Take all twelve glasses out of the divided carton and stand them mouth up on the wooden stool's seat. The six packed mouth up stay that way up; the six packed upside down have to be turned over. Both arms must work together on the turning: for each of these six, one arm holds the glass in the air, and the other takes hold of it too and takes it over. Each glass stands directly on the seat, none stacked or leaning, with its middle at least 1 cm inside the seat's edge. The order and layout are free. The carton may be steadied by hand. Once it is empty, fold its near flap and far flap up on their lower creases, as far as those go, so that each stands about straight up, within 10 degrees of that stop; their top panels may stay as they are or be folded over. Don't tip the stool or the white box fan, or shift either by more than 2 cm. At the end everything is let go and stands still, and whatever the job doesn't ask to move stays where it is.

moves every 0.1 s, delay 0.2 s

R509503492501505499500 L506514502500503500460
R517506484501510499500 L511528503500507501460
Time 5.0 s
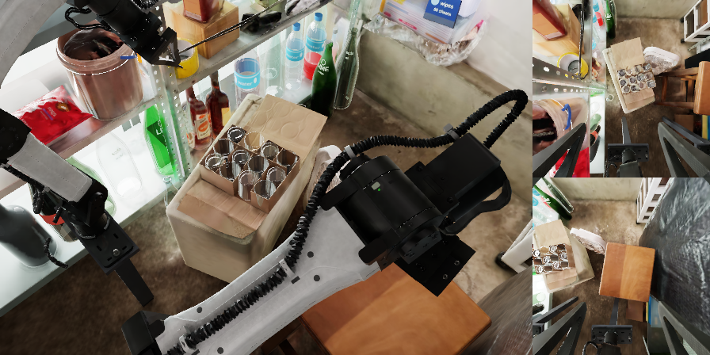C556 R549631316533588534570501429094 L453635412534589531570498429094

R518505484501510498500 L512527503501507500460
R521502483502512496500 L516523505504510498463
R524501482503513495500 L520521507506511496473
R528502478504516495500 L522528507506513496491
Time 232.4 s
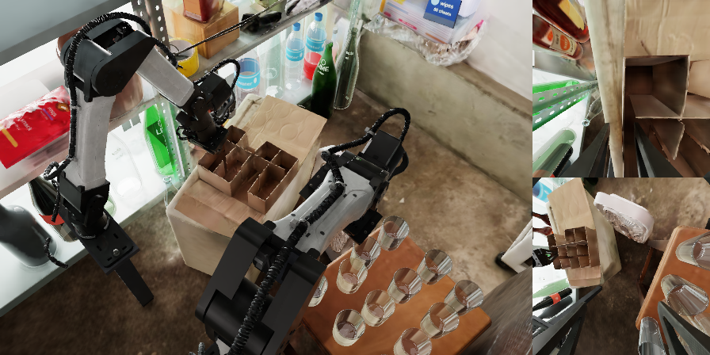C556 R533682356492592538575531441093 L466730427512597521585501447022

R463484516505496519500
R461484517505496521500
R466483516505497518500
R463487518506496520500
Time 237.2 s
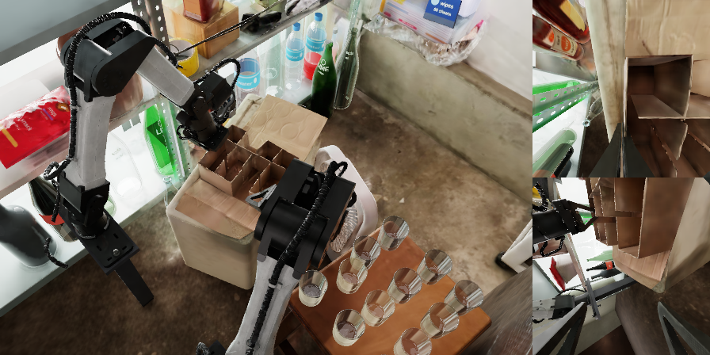C556 R496716372424549542540587470093 L466730427512597522585502447002

R491518495
R491517495498500501500
R492516495
R492515494
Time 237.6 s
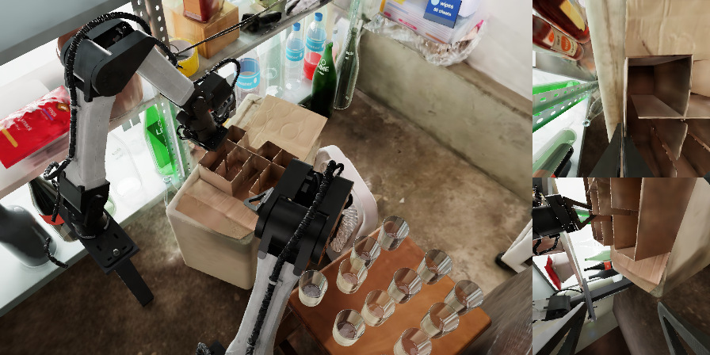C556 R495719372424549543541587473093 L466730427512597522585502447002

R493513494497501501500
R494511494497501501500
R494509495497501501500
R495509494497501501500
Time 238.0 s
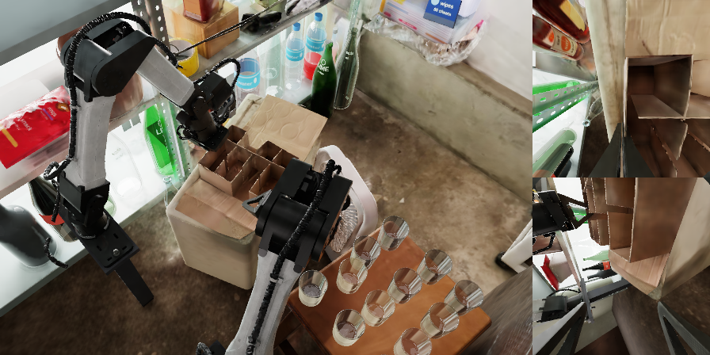C556 R494720372424549543541587473093 L466730427512597522585502447002

R495509494497501501500
R494509494496501501500
R495508495497501501500
R497505497
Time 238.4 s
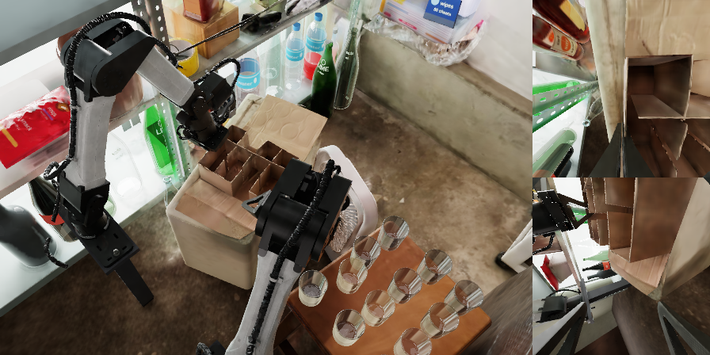C556 R493721372424549543541587473093 L466730427512597522585502447002

R500503499
R502501500
hold
hold
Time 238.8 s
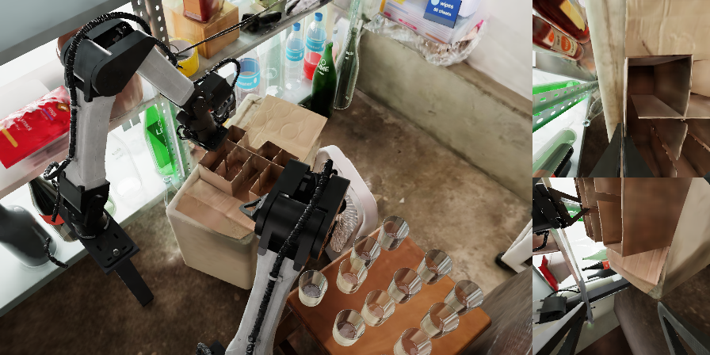C556 R492723371424549542540587471093 L466730427512597522585502447002

hold
R497505501
R493509503
R490512505
R489513506
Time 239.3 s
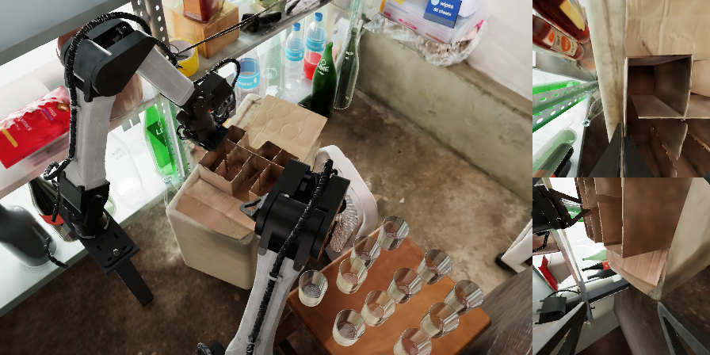C556 R492723371424549542540587471093 L466730427512597522585502447002

R491512507
R494510507
R495508508
R495505509
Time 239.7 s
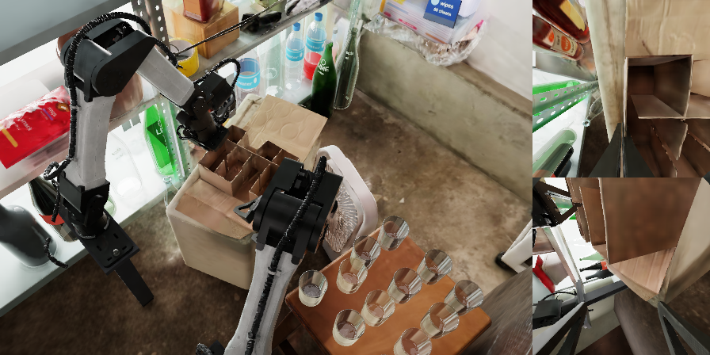C556 R488727372423549541539587470093 L466730427512597522585502447002

R494502511
R495500513
R497495513
R499492513
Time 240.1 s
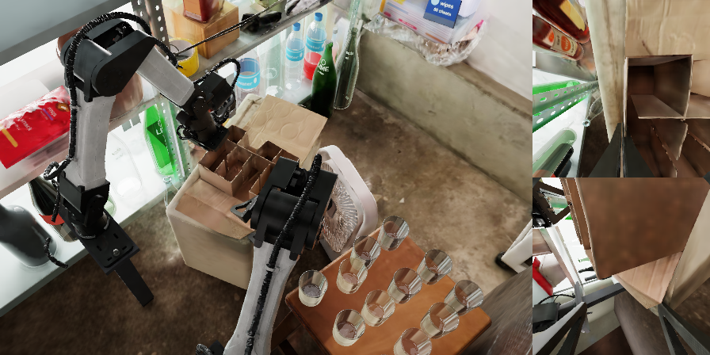C556 R486729374423549541539587470093 L466730427512597522585502447002

R501487512
R501482512
R502475513503499498500
R502468515503499498500
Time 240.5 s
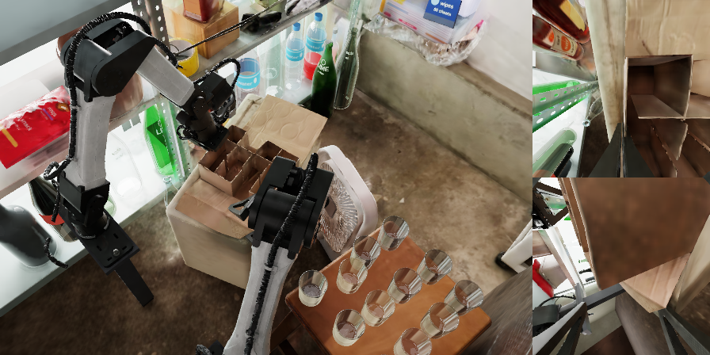C556 R485729374423549541538587468093 L466730427512597522585502447002

R504459519504499498500
R505453522505499498500
R506451525505499498500
R506452526504499498500
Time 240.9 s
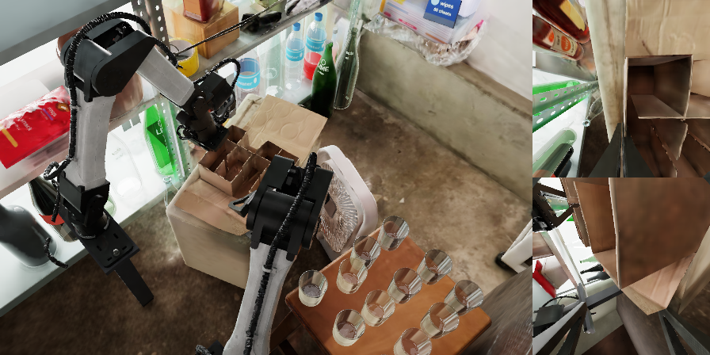C556 R486726375423550540538586467093 L466730427512597522585502447002

R507456524503499498500
R507460522503499499500
R506465518
R506468516503499499500
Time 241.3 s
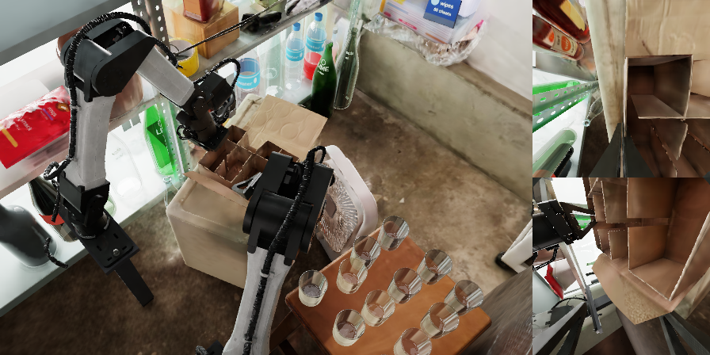C556 R488718382424550541539586469093 L466730427512597522585502447002

R505472512503499499500
R505475511503499499500
R504478509504499498500
R504479509505499498500
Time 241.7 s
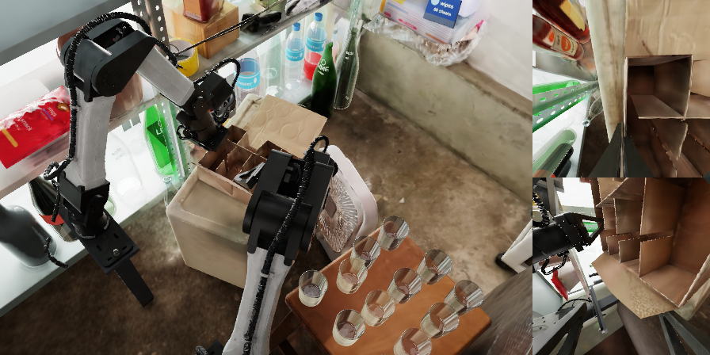C556 R489714385423550541539586467093 L466730427512597522585502447002

R508477496505499498500
R512474486505499498500
R510474483505499498500
R515471485505499498500
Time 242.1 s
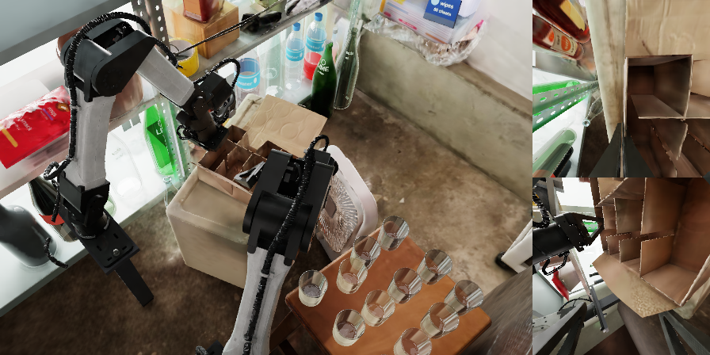C556 R489714385423550540539586467093 L466730427512597522585502447002

R516471490506498499500
R516472493505498499500
R515471495505498499500
R513469499506498499500
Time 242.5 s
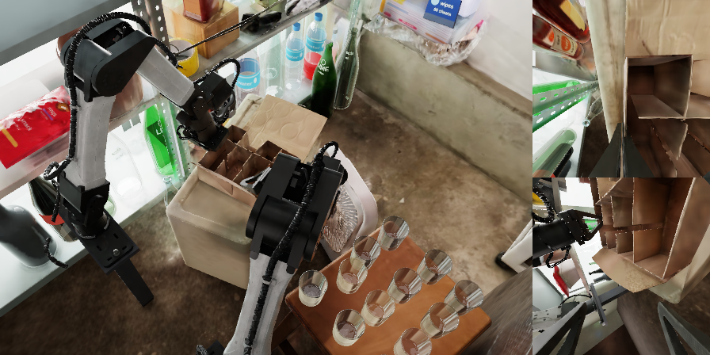C556 R493712379424551540539585466093 L466730427512597522585502447002

R511468501507498499500
R510468501507498499500
R511468502507498499500
R511468502508498499500
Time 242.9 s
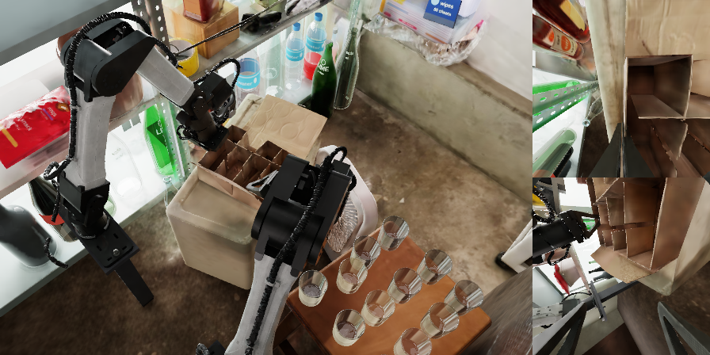C556 R497711377424552539539585465093 L466730427512597522585502447002

R510469503508498499500
R507470503507498500500
R504471504507498500500
R503472505507499500500
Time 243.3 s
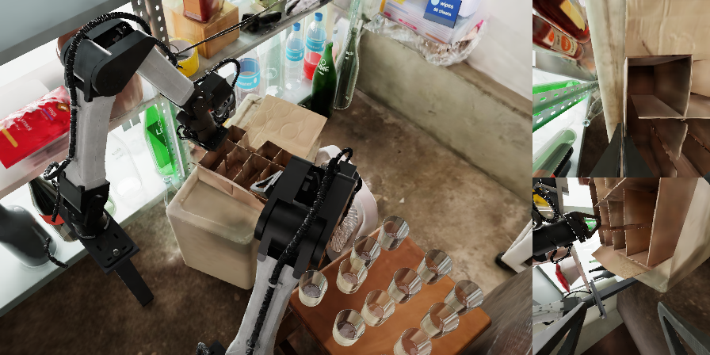C556 R499710376424552539540585466093 L466730427512597522585502447002

R503473505506499500500
R503473505506499500500
R503476505506499499500
R503484504504500499500
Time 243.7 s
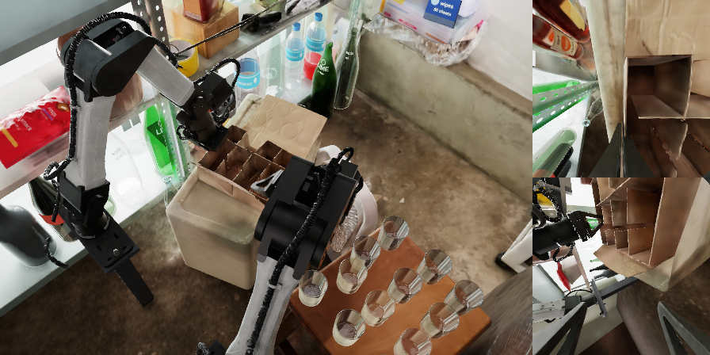C556 R499708376423551540540586467093 L466730427512597522585502447002

R501494501
hold
R500503499
R500503500
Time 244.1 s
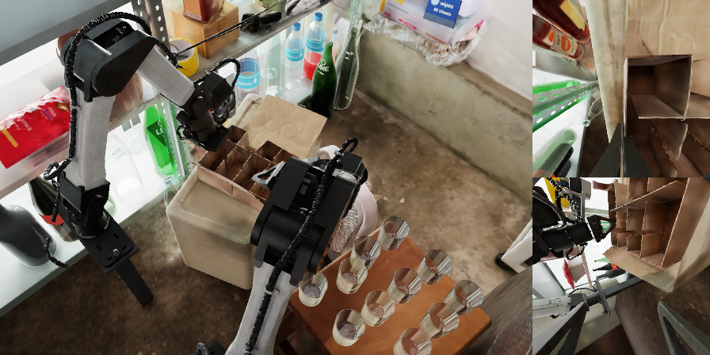C556 R500702378424549542541587472093 L466730427512597522585502447002

R500503500
R500503500
R500502500
R500502500
R500502500
R500502500
R500502500
R502502503498501495460 L500500500500500500531
R503502506496502490460 L500500500500500500531
R505501511494503482460 L500492501500500500520
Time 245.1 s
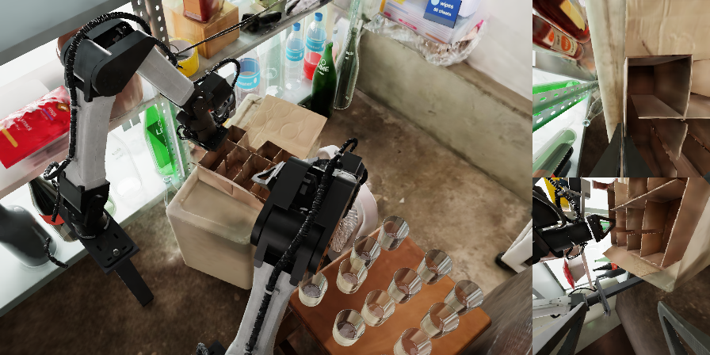C556 R500702378424549542541587471084 L466730427512597522585502447007

R508498515493504476478 L500484501
R509493520493504472488 L500472501
R511493521493505471500 L501460502
R513495519492507471500 L509449511504500496500
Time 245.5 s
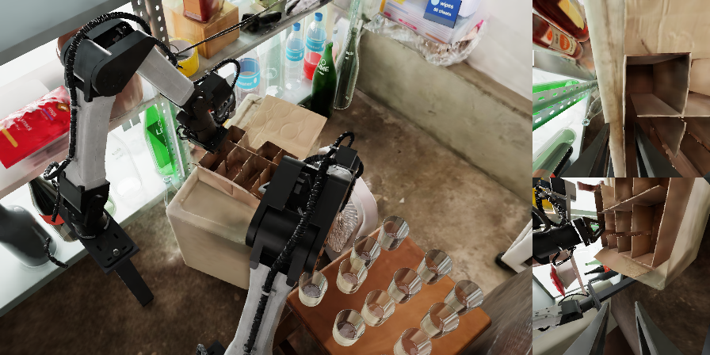C556 R501704379432562539551579465034 L466730426511597520585501447031

R514499515490508471500 L514444517506500492500
R514499513489508470500 L519454521507501489540
R515497513489508470500 L520463522507501487540
R516496512489509469500 L520473524506501486540
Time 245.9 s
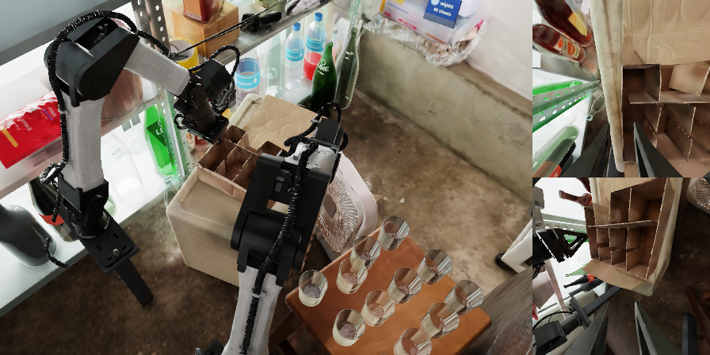C556 R502703385451579536568561459034 L468719428515596522584499446041

R517498511489509469500 L523476528507501484523
R518503509488509469500 L528476534510501481513
R519508508487509470500 L532477538512501480500
R519529505486510472500 L533480538513502480500
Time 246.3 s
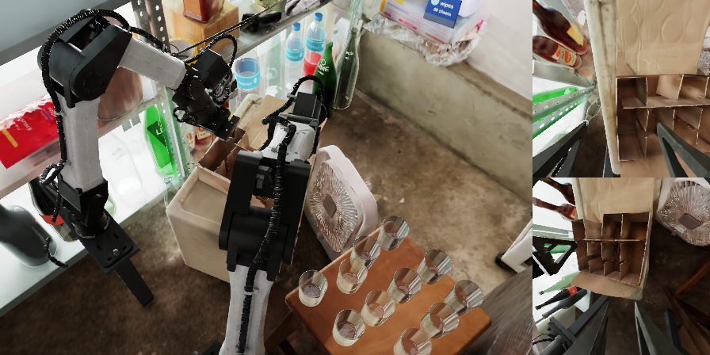C556 R504699391475591532580538453034 L472715431524595522584491447092

R518548501486510474500 L532484538512502481500
R515547496487508480500 L526486532510501484500
R513548496492506485500 L525484531510501485500
R512545499496505489500 L525482532511501484500
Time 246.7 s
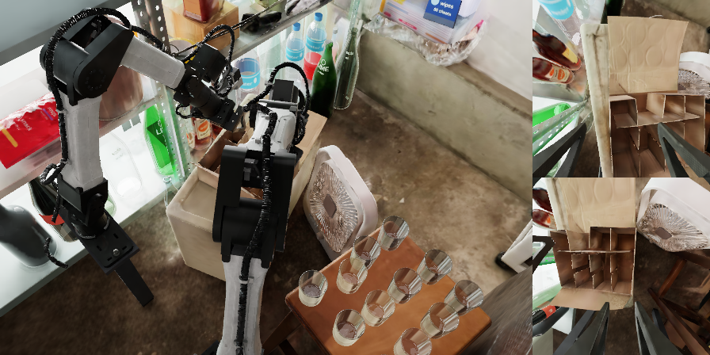C556 R506703394497597524583516447034 L478714437538589527582482445093

R511543502499504491500 L525482532510500485500
R508551500499503493500 L526483534511500483500
R506554499499503494500 L528482537511500482500
R505553500499502494500 L531481539512500480500
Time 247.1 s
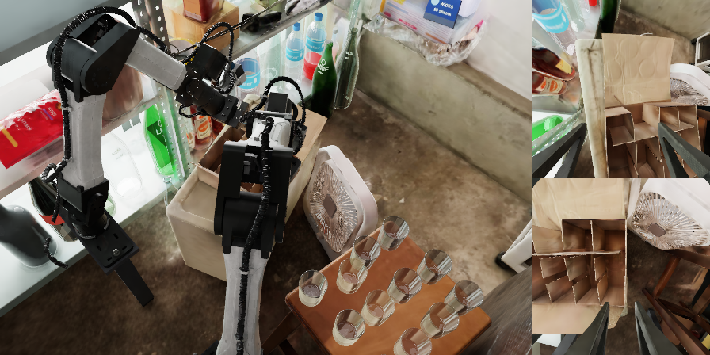C556 R507713393504598520583508445034 L482714441546584529579476443093

R505550502500502494500 L532480541512499479500
R505538502500502494500 L532479541513499478500
R505526500500502494500 L532479542513499477500
R505518500500502494500 L532480543513500477500
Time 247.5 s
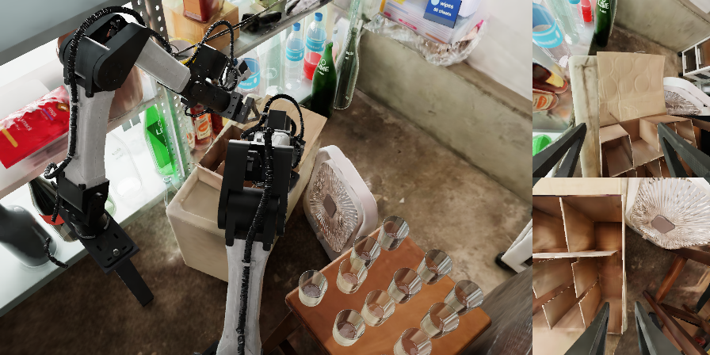C556 R507725393504598518583507444034 L488715447557576533575469442093

R505515499500502494500 L532481545513500477500
R504515497499502495500 L529486545513500479500
R504516496498502495500 L526489543512500481500
R503515495498502496500 L520488536511500484500
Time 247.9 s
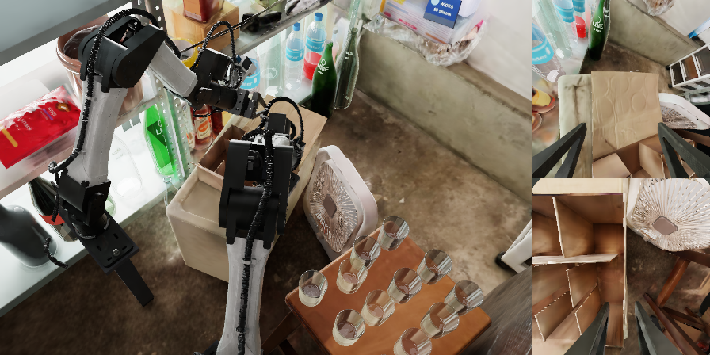C556 R508727394505598520583508444034 L496718455567564536570460440093

R502511496498501497500 L515488530509499487500
R502505497 L511488526509499490500
L509489525508499492500
R501499501 L507491523508499493500
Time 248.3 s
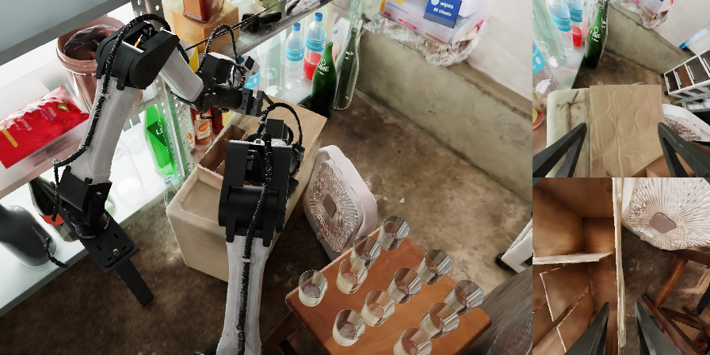C556 R508731393508598518582503443034 L500722462573557538566456439093

L506490520507499494500
R499499500500500500467 L505490519507499494500
R500499500500500500467 L506489519507499494500
R500499500500500500488 L506490520507499494500
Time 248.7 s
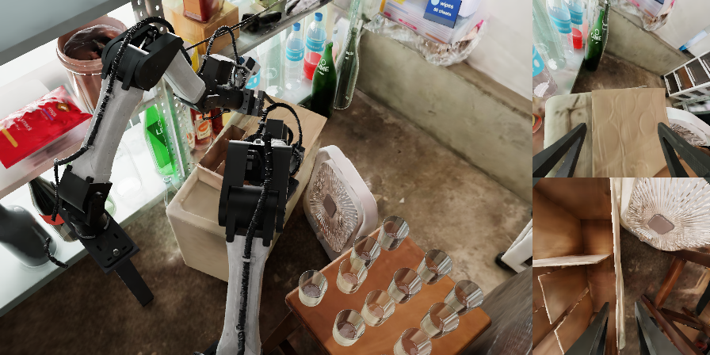C556 R509731393509598518582503443023 L500724464574555539566456439093

L505491520506499494500
L504491519506499494500
L504488517506499494500
L504486516506500494500
